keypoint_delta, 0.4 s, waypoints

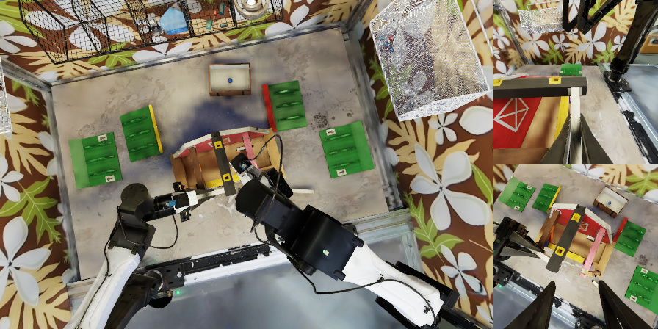R 12 569 3, -36 85 38, 77 4 63, 58. L -98 664 -27, 94 22 24, 25 -1 -97, 11. Camera 867, 0 100 8, 100 0 0

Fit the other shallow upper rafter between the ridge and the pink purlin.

R557530493493494476441492480 L499498500497500513503499491
